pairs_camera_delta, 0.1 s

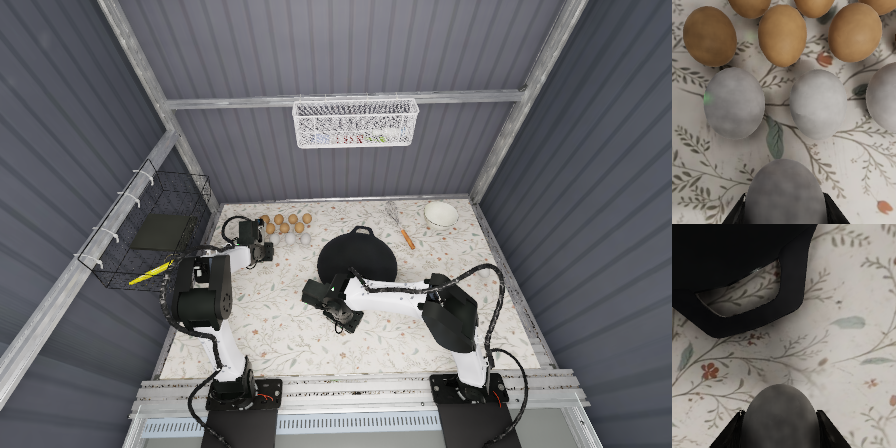R 28 294 845, 10 51 85, 83 43 -35, 41. L -266 100 1024, 1 5 100, 100 -1 -1, 42. Camera 890, -2 -64 -77

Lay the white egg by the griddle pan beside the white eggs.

R: position x=-22 y=+4 z=+4 rotation rx=-0.2 ry=-2.4 rz=-3.6 grip=-3 | L: position x=-3 y=-4 z=+13 rotation rx=+0.5 ry=+0.1 rz=-0.7 grip=-4
